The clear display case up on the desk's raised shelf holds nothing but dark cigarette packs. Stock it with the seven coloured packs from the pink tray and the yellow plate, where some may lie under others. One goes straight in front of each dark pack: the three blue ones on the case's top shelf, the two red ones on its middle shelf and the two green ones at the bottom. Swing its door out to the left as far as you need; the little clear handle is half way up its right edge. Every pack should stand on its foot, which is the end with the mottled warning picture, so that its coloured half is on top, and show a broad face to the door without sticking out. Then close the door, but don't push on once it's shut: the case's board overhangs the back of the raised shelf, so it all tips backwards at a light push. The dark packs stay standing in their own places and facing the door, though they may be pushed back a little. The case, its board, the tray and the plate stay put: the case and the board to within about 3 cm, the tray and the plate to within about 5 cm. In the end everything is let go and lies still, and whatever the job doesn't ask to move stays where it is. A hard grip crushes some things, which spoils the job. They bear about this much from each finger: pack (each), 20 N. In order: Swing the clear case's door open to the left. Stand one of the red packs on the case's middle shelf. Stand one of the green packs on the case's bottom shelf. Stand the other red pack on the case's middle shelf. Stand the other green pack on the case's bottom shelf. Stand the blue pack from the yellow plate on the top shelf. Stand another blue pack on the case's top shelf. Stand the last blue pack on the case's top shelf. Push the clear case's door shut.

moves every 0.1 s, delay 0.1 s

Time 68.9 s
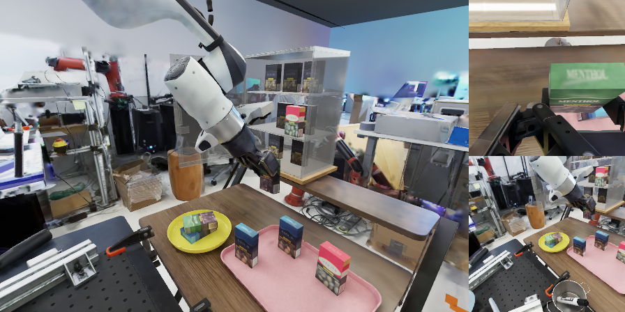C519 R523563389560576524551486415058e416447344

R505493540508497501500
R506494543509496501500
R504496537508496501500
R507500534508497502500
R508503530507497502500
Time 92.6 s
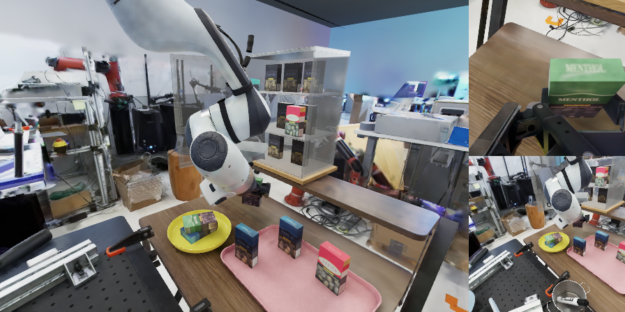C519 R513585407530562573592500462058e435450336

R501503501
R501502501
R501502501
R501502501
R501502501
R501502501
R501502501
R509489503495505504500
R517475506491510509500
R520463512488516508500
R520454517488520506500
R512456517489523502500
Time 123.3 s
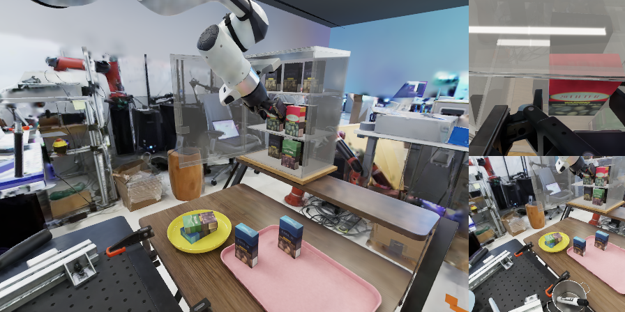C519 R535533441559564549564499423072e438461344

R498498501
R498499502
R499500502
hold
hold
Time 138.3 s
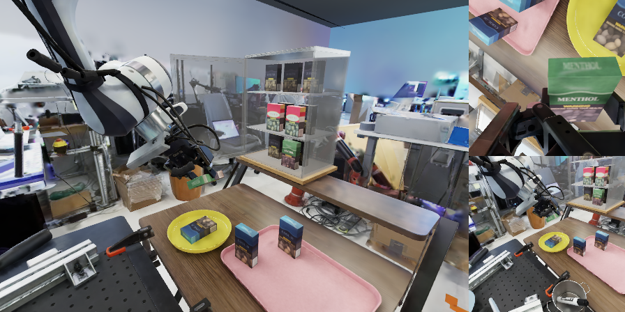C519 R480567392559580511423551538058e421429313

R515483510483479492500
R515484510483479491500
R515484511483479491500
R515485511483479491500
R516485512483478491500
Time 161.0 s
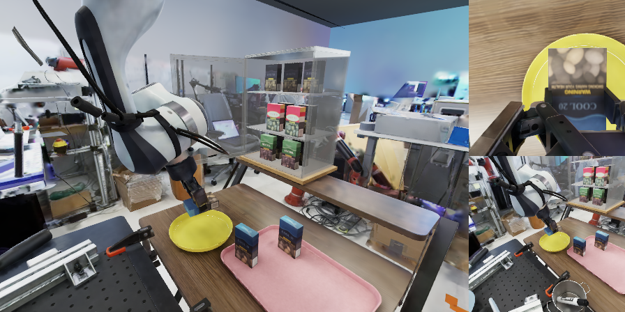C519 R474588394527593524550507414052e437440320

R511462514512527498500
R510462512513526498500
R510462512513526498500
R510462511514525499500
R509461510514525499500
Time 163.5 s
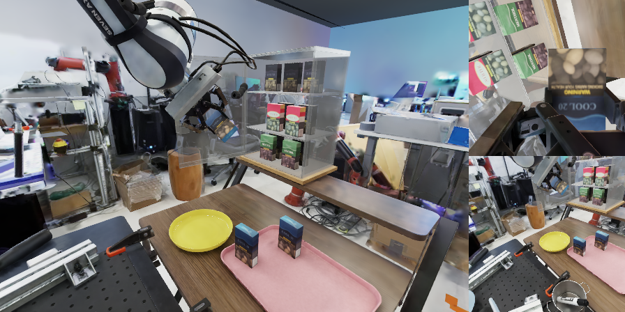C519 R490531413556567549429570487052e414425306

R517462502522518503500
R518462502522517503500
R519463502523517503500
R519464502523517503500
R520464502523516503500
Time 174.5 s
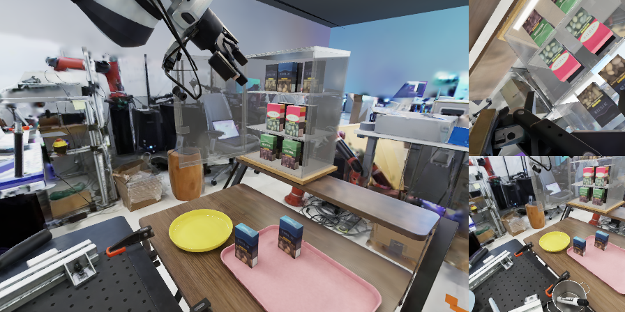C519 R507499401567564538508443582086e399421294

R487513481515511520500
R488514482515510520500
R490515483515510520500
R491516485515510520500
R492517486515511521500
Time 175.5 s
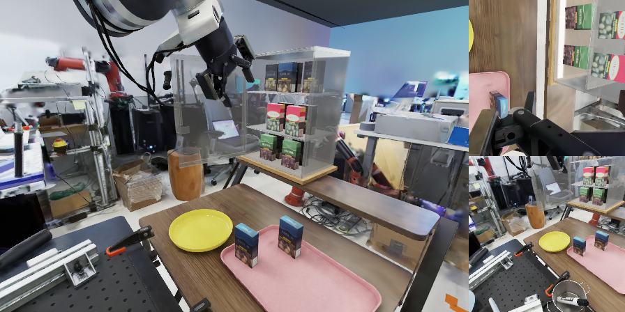C519 R504511389543579545560438551086e401421286

R495520489513510522500
R496520490514510522500
R497520491514510522500
R498521492514510522500
R500521493514511521500
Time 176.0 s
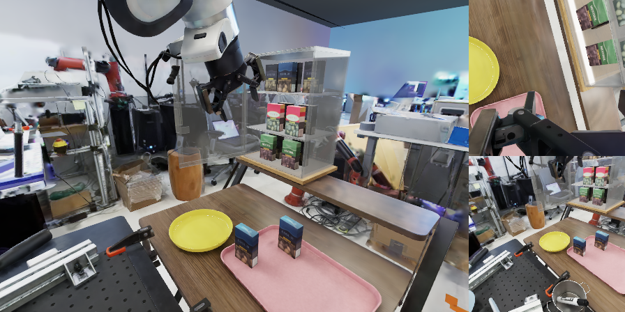C519 R503521384526581552584454529086e407422283

R503522495514512521500
R505523496514512520500
R507528496513514519500
R509532495512515517500
R510538494510517516500
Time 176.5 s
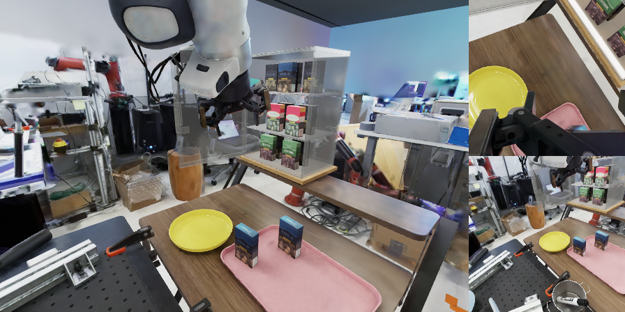C519 R501531379513577563597477508086e412422284

R510542493508519514500
R512531496505514508500
R512532495503515506500
R511535493503517506500
R510531493502515505500
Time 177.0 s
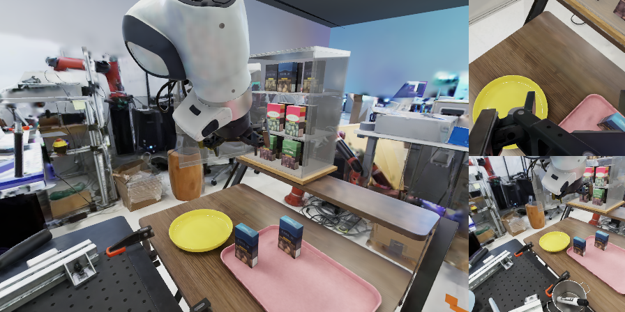C519 R500544376513573567599495486086e414423294

R509536488501516504500
R507539485500517503500
R506537484500517502500
R504540481499517502500
R503541479499518501500
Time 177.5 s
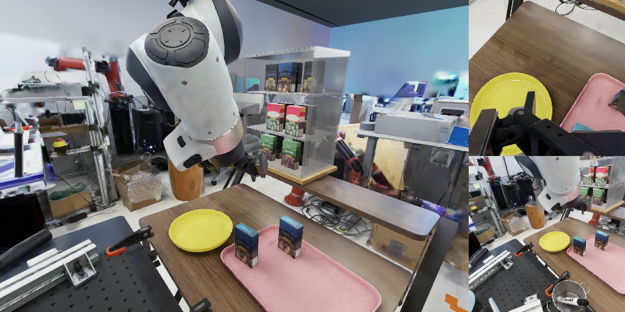C519 R500557372521573565594504466086e414425307

R502540478499517500500
R502541474499518499500
R502541471499518498500
R503540471499517497500
R505530476498513496500
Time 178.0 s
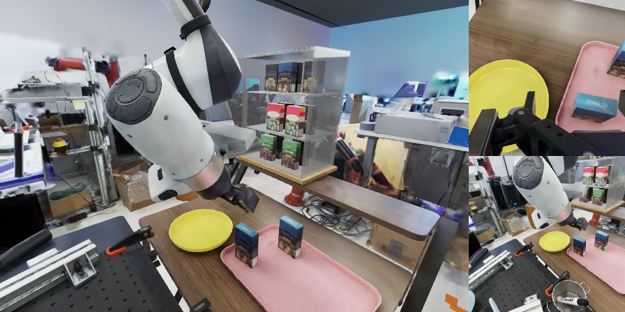C519 R497571364533574559584507446086e415429318

R507527480498511495500
R509523484499509495500e507515525
R509521486499508494500e507515523
R510519486499507494500
R510516487499506495500
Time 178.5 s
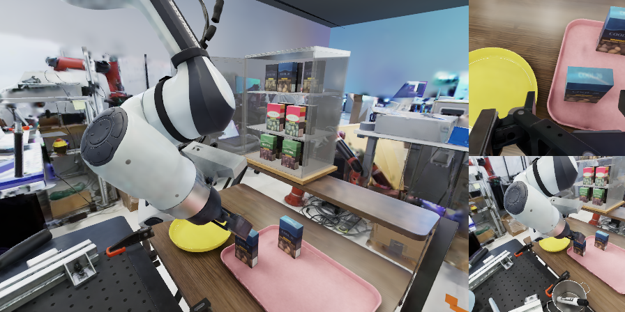C519 R496581359541573554577505436086e416434327

R509513489499505495500
R509511491499505495500
R508510491499504495500
R508510491499504495500
R508509491499504495500
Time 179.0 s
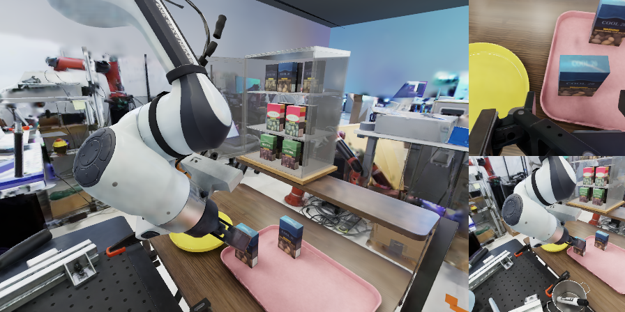C519 R497586357545572552573503432086e417437332

R508506492499503496500
R508504493499503496500
R509501494499502496500
R509499495500502496500
R509499495499502496500
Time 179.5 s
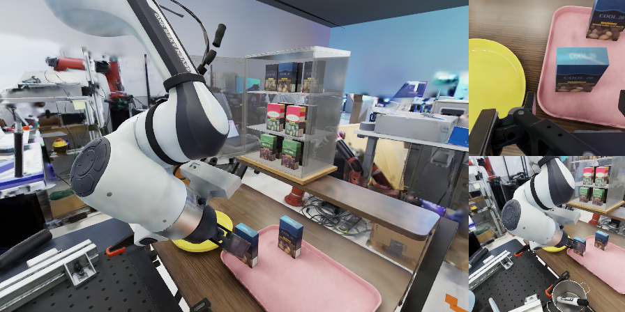C519 R497588356547572551572502431086e417439335

R508499495499502497500
R507499496499501497500
R505499498
R504499499
R502500500
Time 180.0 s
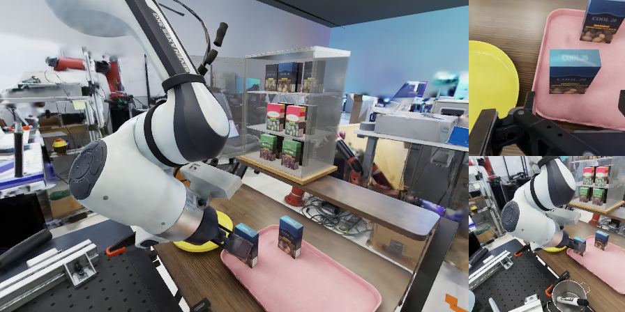C519 R498588354549571550571500430086e417439335

hold
hold
R508511508
R516521515500501500500
R518527518
R517530517
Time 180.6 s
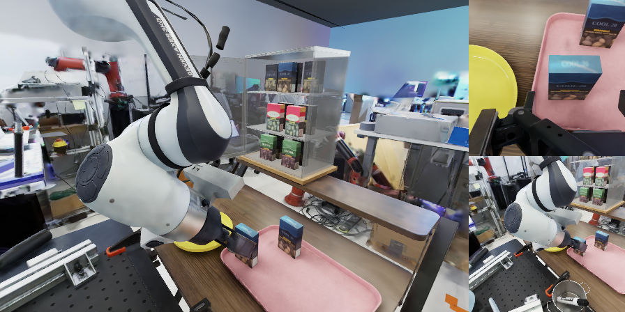C519 R501589357551570551571499430086e418442337

R515530514499502502500
R511524511500502502500
R509518508500502502500
R506511505501502502466
R503506503501502502466
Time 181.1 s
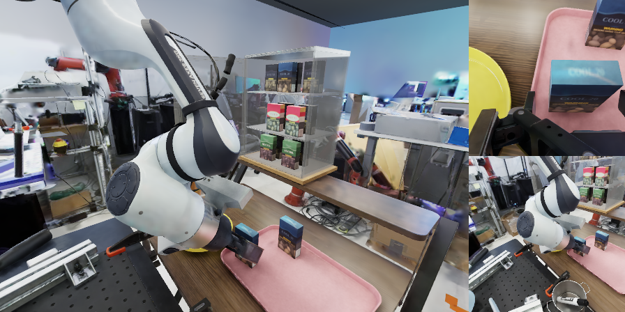C519 R505597361551570549571498430085e420450346

R501502502501502502469
R500501502501502502479
R500501502501502502489
R499501502501501502500
hold
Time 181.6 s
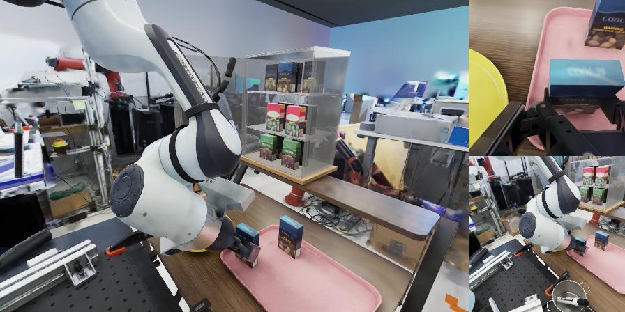C519 R506598361551570549571498429052e421452347

hold
hold
hold
hold
hold
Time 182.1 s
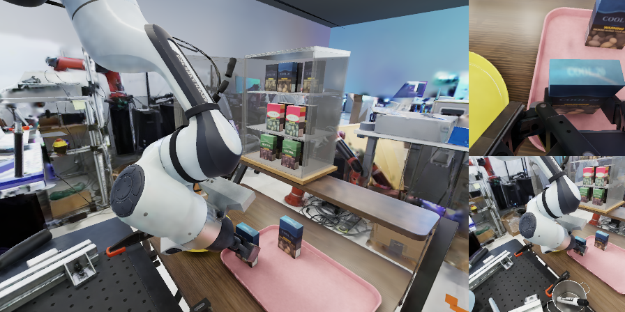C519 R506598362551570549570499429052e421451347

hold
R500493499
R500486499
R496466496
R492447493
R491450494
R488460497503501500500
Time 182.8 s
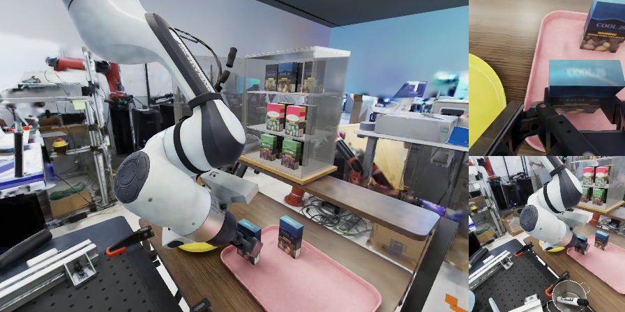C519 R507593360550572547570497429052e420448344

R486475499504500500500
R486486498
R488492498
R490493498
R493493500
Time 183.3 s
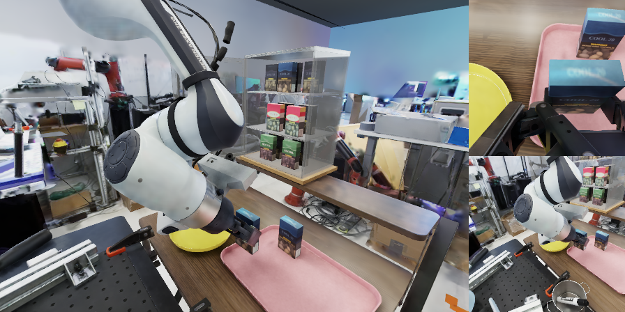C519 R506587360550572548569500428052e418442338

R496493501
R499494502
R500496501
hold
hold
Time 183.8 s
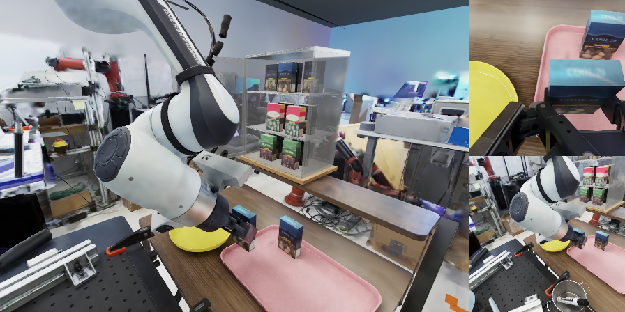C519 R504585360550571550570500429052e417440336

R501502500
R502502500
R502502500
R502502500
R502502500
R502502500
R502502500
R502502500
R515498497500496499500
R529494494501491497500
R543490490501487496500
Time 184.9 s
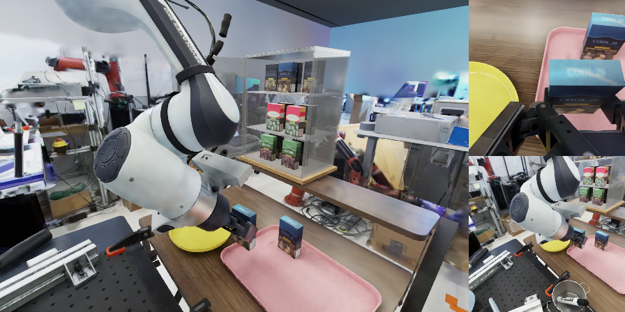C519 R505584360550570552572500431052e418439335

R538492489501491497500
R539490490500492498500
R538489495500491499500
R542487498499489500500
R535491498499492500500
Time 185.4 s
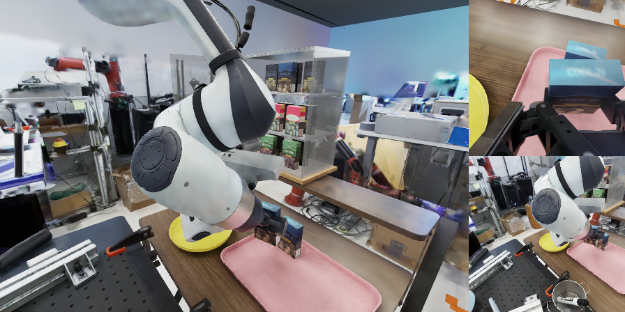C519 R518579357545567559581496442052e424441333

R537489499497493501500
R537488501496493502500
R542485504494492502500
R535488503495495502500
R542483508492496502500e511509504
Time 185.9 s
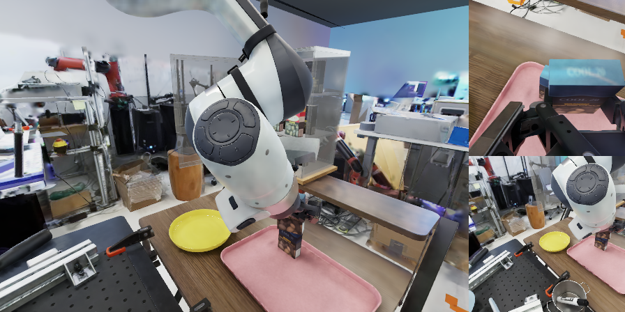C519 R531572358539568562587493452052e428442332

R549477512489496503500e510511506
R555467521485499502500
R557458529482503501500
R548453537482508499500
R539450542482511498500
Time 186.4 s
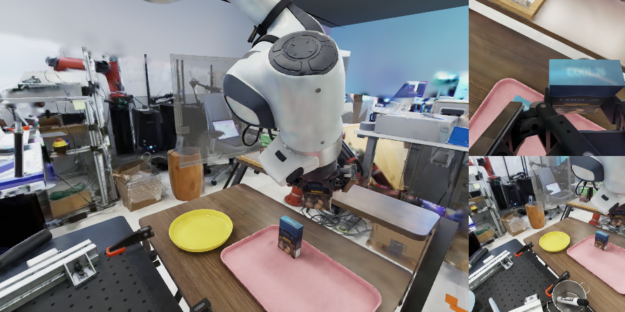C519 R547559364535577553590489457052e429443334

R524447546485515496500
R514445546488518494500
R501444545493520492500e461500520
R493443543497521492500e457498516
R483443541502522493500
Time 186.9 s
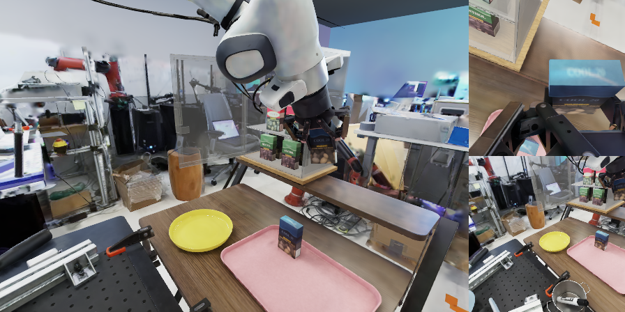C519 R552538381546582535581477445052e417444340

R476442539507522493500
R470444537511521494500
R465446536513520494500
R464448536516520495500
R463449536518520496500
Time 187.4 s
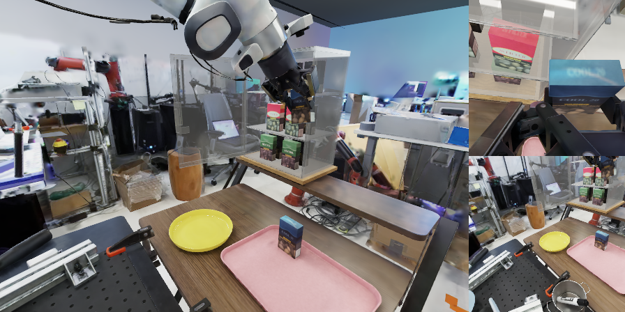C519 R544518397558576531565480427052e401442342

R474451539520519496500
R484453542520518496500
R494467530514513497500
R501479518509509497500
R504488509505505497500e493512511
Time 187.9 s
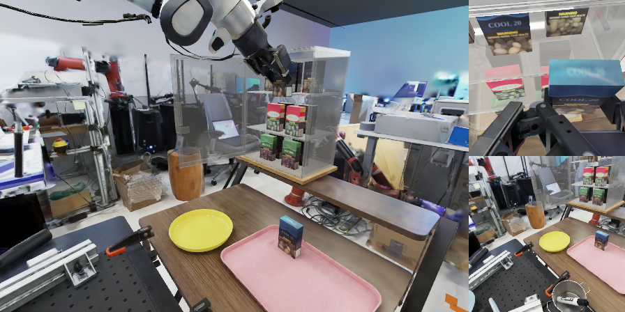C519 R532502411566567535549498413052e387444344

R504491505503503498500e495509509
R503492505502502498500
R502492507502501498500
R500494507
R500496506
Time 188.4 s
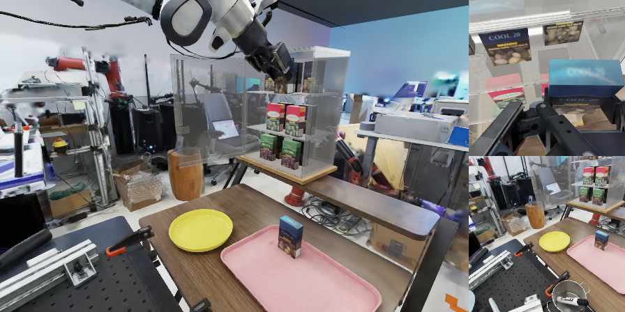C519 R533500412568565534546499411052e386446346

R500498503
hold
hold
hold
hold
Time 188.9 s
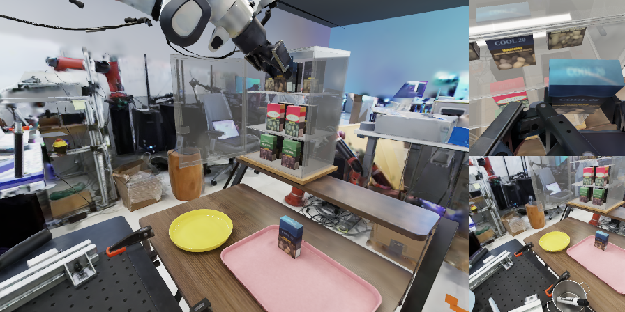C519 R533499413569564534545499411052e386447347

hold
R508501503
R517501508
R525502512501500499500e519517517
R529502514e521521520
R523503512
R521503512
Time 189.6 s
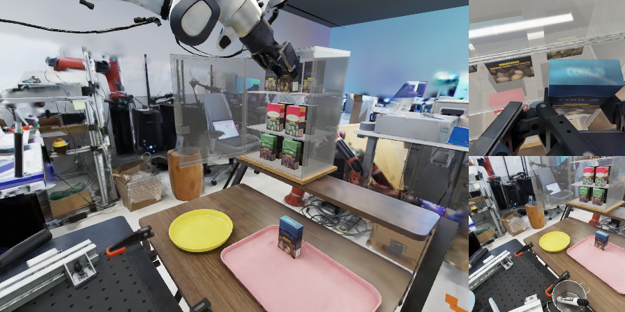C519 R538498415568564535545502411052e389449349

R518503512
R516502511e512517513
R515501509e510517512
R514501508
R513500507
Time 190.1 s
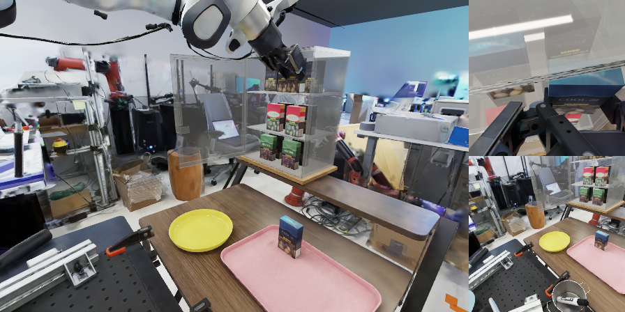C519 R544499418568564535544502410052e393454354

R511499505
R508501503
R506504502e503511507
R504504501e502509506
R504503501
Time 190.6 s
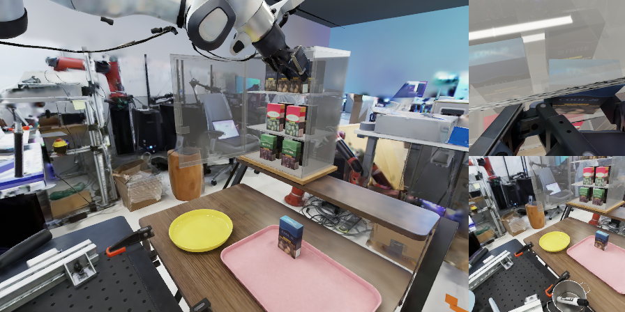C519 R546500420569564535544502410052e395458356

R503502500
R503502499
R503501499
R503501499
R502501499
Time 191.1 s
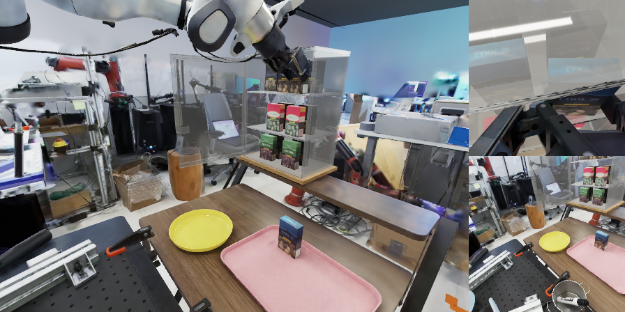C519 R547500420569563535545501411052e395459357

R502501499
hold
hold
hold
hold
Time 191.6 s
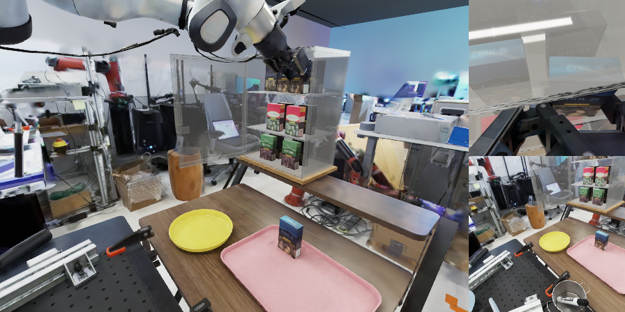C519 R547500420569563535545500411052e395460357

R500501500500500500516
R500501499500500500516
R500501500500500500514
hold
hold
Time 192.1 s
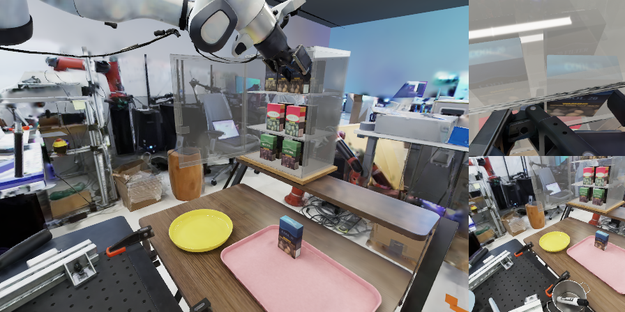C519 R548501420569563535545499411069e395460358

R498499501
R498499501
R498499501
R498499501
R498499501
R498499501
R498499501
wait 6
R491493494
R481487488
R470480483
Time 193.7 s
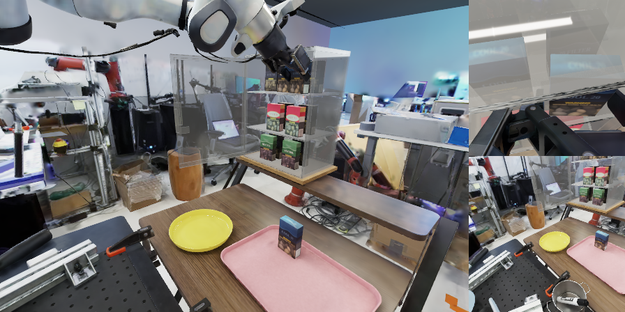C519 R547500420569563535546500411069e394459357

R461477478
R460480477
R464500473e463487485
R469519469498499501500e469489486
R475529467
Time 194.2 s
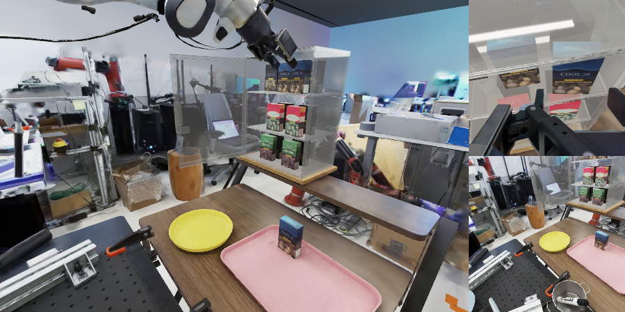C519 R535493415569562537546501411069e383454353

R482536468499501499518
R487538472499501498518
R490541477499502498515
R494528484499501499505
R496527485499501499500e504494496
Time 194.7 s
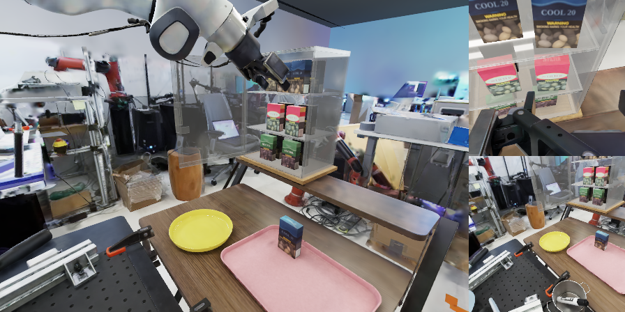C519 R529509406569563535545500411086e378454351

R497528484499502499500
R497534482
R500525484
R502527483498502500500
R502528482498502500500
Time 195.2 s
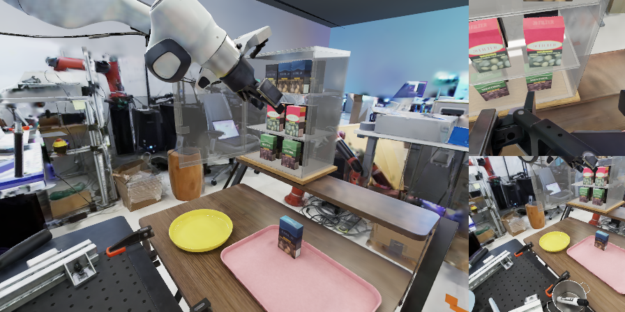C519 R526522402569564534544500410086e378454351

R502534479498502500500e510504505
R504525482498502499500e509503504
R504527480497502499500
R504528479497502499500
R503534476497502499500
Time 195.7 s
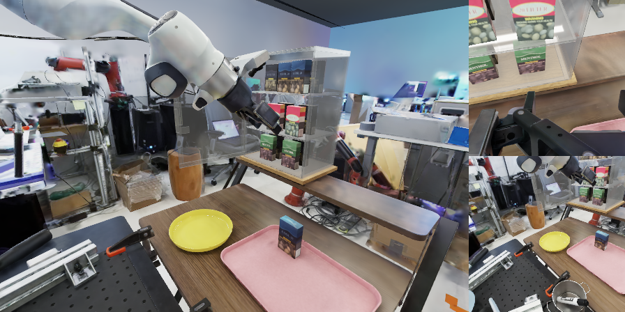C519 R524533398568566532543499410086e379456353

R506525478496502498500
R507527476496501498500
R508530475496500498500
R507537472496499499500e502527516
R509528476496499499500e503522514
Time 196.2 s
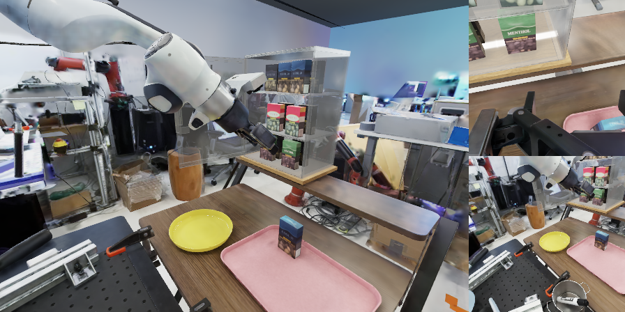C519 R522546391567567532543499410086e379460355

R509528474496498499500
R509529472497497499500
R508534468497497500500
R509525472497498499500
R510526470497497499500
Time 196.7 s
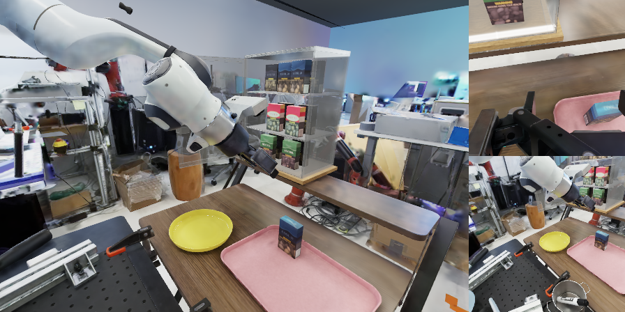C519 R521559384565569532547498412086e380466359

R510527468498495499500
R509531463498494500500e512523512
R510523468497496500500e512518510
R511523466498495500500
R511525467499494500500
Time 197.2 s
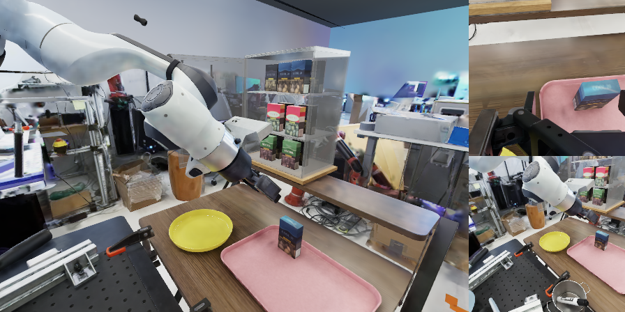C519 R520570375561571535552498415086e382472362

R511527465500493499500
R511523467499495499500
R514521472500496498500e520521509
R515519479500497497500e519520508
R515518483501497497500
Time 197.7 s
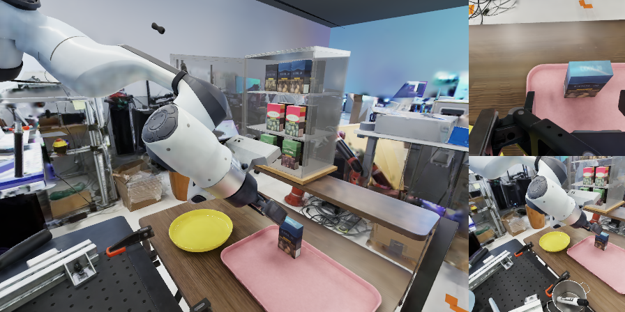C519 R521580367558571541558500419086e387476364

R515516484501498497500
R515514485501498497500
R515511486500499497500
R515510487
R515509488500499498500
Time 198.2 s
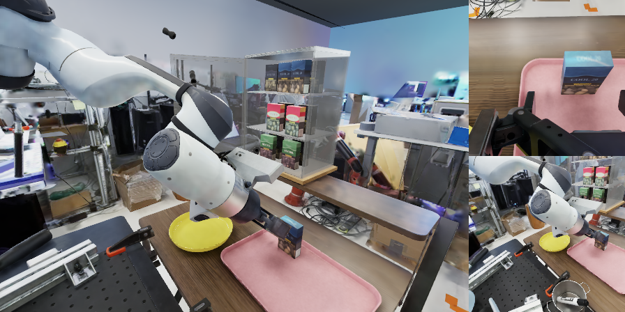C519 R522585365557569545561501420086e391479366

R515509488e517512503
R516509488e518510503
R515506488
R515503489
R513501490
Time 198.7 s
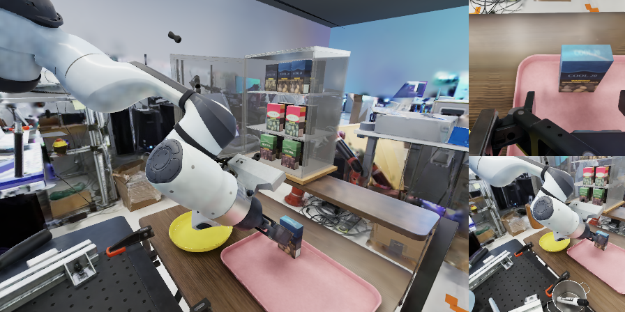C519 R523588365557568546561501421086e393481367

R512500491
R511500491
R511500490
R510501491
R508501493
R505500496
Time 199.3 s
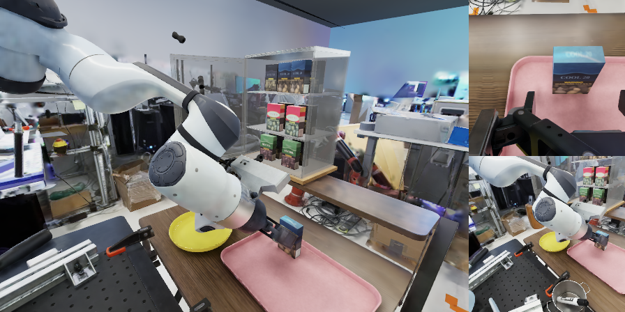C519 R525589363558568545561501421086e395482367

R502500500
hold
R499498502
R498498501
R498498500
